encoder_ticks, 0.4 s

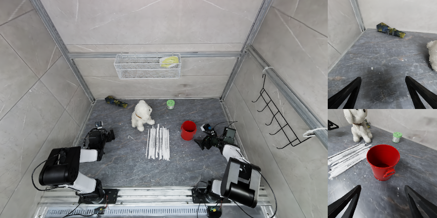R joints -21 76 32 -8 -52 -46, 313 -286 108, 63 60 -49, 69 -73 0, 93. L joints 5 88 19 42 -5 -2, 375 352 70, 88 17 -45, 19 -98 0, 94. Camera -122 -55 891, 65 0 -76, 0 -100 -1
1808,2913,2407,1957,1455,1525,93,2108,3050,2269,2528,1990,2021,94

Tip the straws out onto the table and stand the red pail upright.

1804,2905,2420,1911,1457,1509,94,2108,3050,2269,2528,1990,2021,94
